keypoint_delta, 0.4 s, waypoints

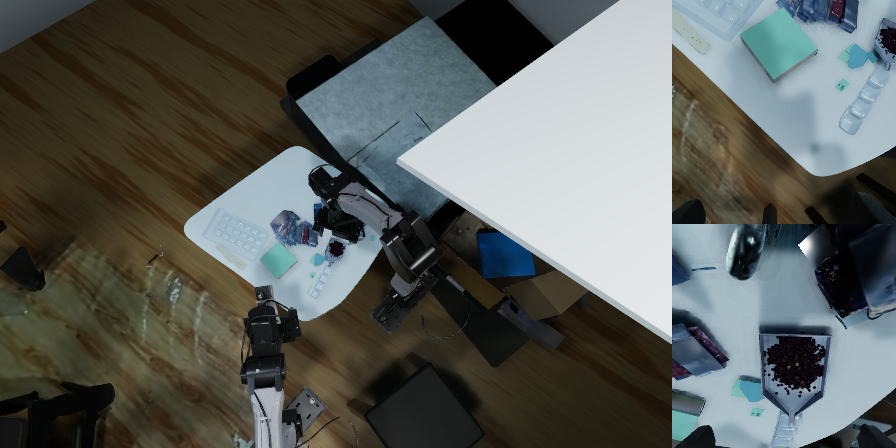R -3 1289 357, -9 97 -23, 95 1 -30, 78. L -153 1205 134, -2 82 57, 98 -8 16, 79. Camera 1368, 0 96 29, 100 0 0

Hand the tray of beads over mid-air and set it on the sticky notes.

R504557502510502494500496494 L500500500495501499504500501
